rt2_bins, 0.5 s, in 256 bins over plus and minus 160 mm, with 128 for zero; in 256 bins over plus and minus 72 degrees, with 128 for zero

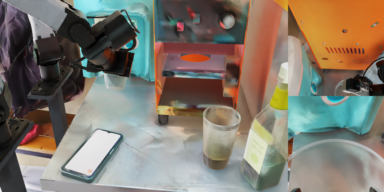R 251 70 120, 8 79 -61, 99 -13 -5, 75. L 192 112 418, 86 -2 -50, -3 -100 -1, 92. Camera 437 -721 499, -12 85 -51, 99 12 -2

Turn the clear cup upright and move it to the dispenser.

0 138 159 113 139 127 130 53 128 128 128 128 128 128 0
